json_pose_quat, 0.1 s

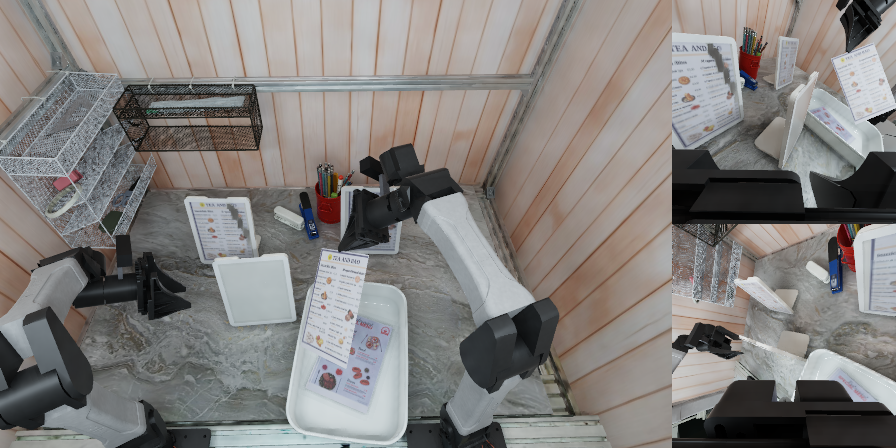R 307 -81 278, 21 70 -69, 21 -72 -66, 0. L 272 278 150, 35 -86 -38, -80 -48 35, 63. Camera -116 -65 877, 63 0 -78, -2 -100 -1
{"right": {"position": [0.307, -0.081, 0.278], "rotation": [0.371, -0.917, -0.058, -0.137], "gripper": 0.000}, "left": {"position": [0.272, 0.278, 0.150], "rotation": [0.395, 0.767, -0.320, 0.392], "gripper": 0.063}}

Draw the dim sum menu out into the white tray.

{"right": {"position": [0.291, -0.102, 0.253], "rotation": [0.320, -0.941, 0.000, -0.114]}, "left": {"position": [0.275, 0.278, 0.158], "rotation": [0.381, 0.754, -0.335, 0.418], "gripper": 0.064}}
